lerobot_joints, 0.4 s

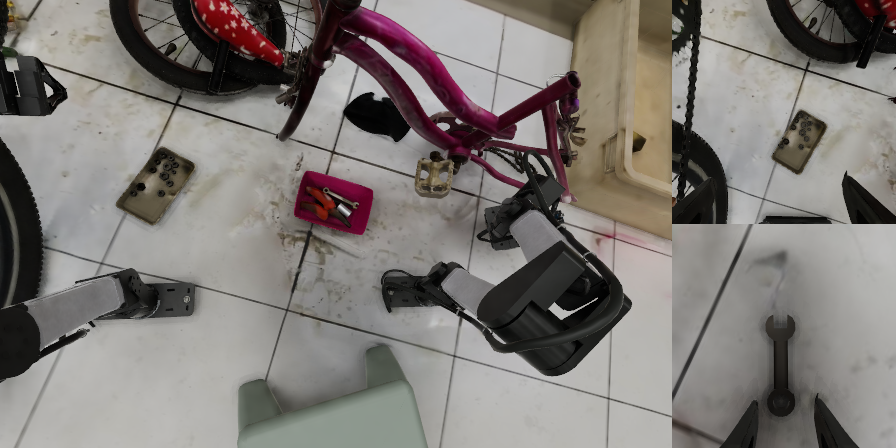R joints -43 73 26 -21 20 37, 139 -514 27, 3 -49 -87, -99 -11 2, 38. L joints 13 76 99 -84 6 11, 272 355 320, 48 0 -88, 1 -100 0, 92. Camera 3 0 721, 22 -14 -97, -3 -99 13
{"right_j1.pos": -42.8, "right_j2.pos": 73.1, "right_j3.pos": 26.1, "right_j4.pos": -21.4, "right_j5.pos": 19.6, "right_j6.pos": 36.9, "right_grip.pos": 42, "left_j1.pos": 12.8, "left_j2.pos": 76.2, "left_j3.pos": 98.6, "left_j4.pos": -84.3, "left_j5.pos": 6.3, "left_j6.pos": 11.0, "left_grip.pos": 100}

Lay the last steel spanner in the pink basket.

{"right_j1.pos": -42.0, "right_j2.pos": 75.5, "right_j3.pos": 24.3, "right_j4.pos": -17.4, "right_j5.pos": 19.6, "right_j6.pos": 37.8, "right_grip.pos": 42, "left_j1.pos": 12.8, "left_j2.pos": 76.2, "left_j3.pos": 98.6, "left_j4.pos": -84.3, "left_j5.pos": 6.3, "left_j6.pos": 11.0, "left_grip.pos": 100}
